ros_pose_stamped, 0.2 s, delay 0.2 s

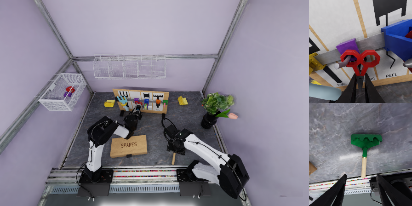R 134 -196 71, 3 5 -100, -25 -97 -5, 64. L 463 74 120, 100 -8 -3, -9 -94 -33, 17. Camera -120 -66 886, 63 0 -77, -1 -100 -1
right_pose: {position: {x: 0.1344, y: -0.1965, z: 0.0711}, orientation: {x: -0.991, y: 0.128, z: -0.013, w: 0.025}}
right_gripper: {position: 0.0639}
left_pose: {position: {x: 0.4634, y: 0.0745, z: 0.1200}, orientation: {x: -0.703, y: 0.149, z: -0.690, w: 0.088}}
left_gripper: {position: 0.0170}

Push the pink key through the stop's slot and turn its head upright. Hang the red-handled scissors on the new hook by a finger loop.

right_pose: {position: {x: 0.1253, y: -0.2045, z: 0.0568}, orientation: {x: -0.991, y: 0.133, z: 0.004, w: -0.001}}
left_pose: {position: {x: 0.4632, y: 0.0744, z: 0.1198}, orientation: {x: -0.703, y: 0.149, z: -0.690, w: 0.088}}
left_gripper: {position: 0.0103}
